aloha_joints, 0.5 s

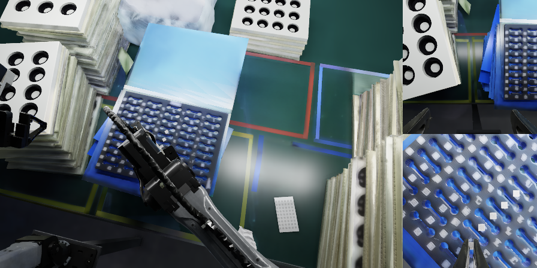R joints 56 113 101 -50 6 9, 288 86 309, 35 34 -87, 71 -70 1, 7. L joints 13 77 99 -84 7 12, 275 354 455, 47 -2 -88, -1 -100 2, 93. Camera 152 -64 943, 35 8 -93, 22 -97 0
[0.229, 1.349, 1.726, -1.475, 0.123, 0.206, 1.00, 0.975, 1.964, 1.766, -0.874, 0.099, 0.158, 0.08]

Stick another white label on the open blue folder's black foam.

[0.229, 1.349, 1.726, -1.475, 0.123, 0.206, 1.00, 0.975, 1.955, 1.700, -0.796, 0.097, 0.156, 0.03]
